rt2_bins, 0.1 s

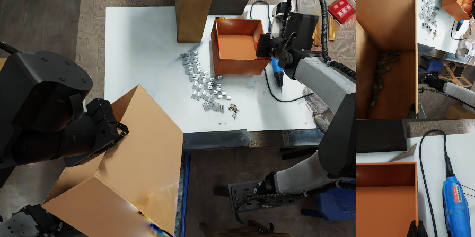R 470 -380 103, 73 -7 -68, -11 -99 -2, 3. L 163 51 326, 20 -51 -84, 24 -80 54, 2. Camera 61 -12 727, 27 -9 -96, -12 -99 6

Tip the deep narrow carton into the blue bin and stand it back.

0 131 128 119 128 127 128 255 121 127 121 125 141 131 255
